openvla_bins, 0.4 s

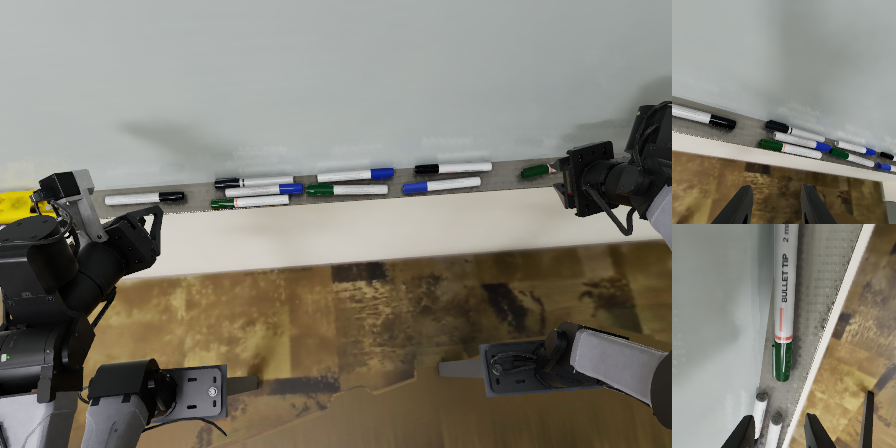R 368 -80 787, -14 -18 97, 24 95 21, 33. L -262 -9 659, 21 -57 80, 87 -27 -42, 33. Camera 811, -1 -29 -96

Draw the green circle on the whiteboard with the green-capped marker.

129 126 137 128 129 129 91 141 139 97 180 105 196 95
